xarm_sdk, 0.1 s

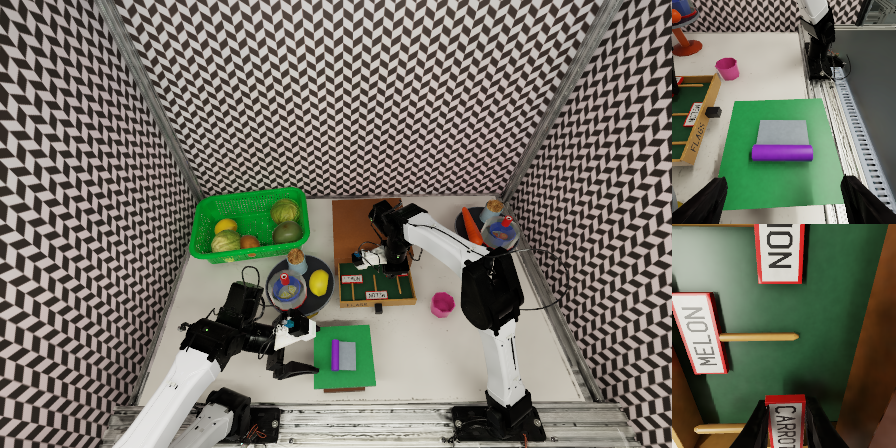R 371 -89 82, 3 2 -100, 100 4 3, 25. L 119 118 192, -1 -87 -49, -100 0 0, 81. Camera -111 55 892, 63 1 -77, 0 -100 -2
right.set_servo_cartesian([371.2, -89.5, 82.5, 178.3, -0.9, 92.1])
right.set_gripper_position(227)
left.set_servo_cartesian([118.7, 117.8, 191.8, 179.7, -60.6, -90.0])
left.set_gripper_position(734)

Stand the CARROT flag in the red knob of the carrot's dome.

right.set_servo_cartesian([369.2, -88.2, 105.4, 179.5, -0.3, 92.1])
right.set_gripper_position(0)
left.set_servo_cartesian([118.4, 117.8, 191.9, 179.6, -60.5, -89.9])
left.set_gripper_position(735)
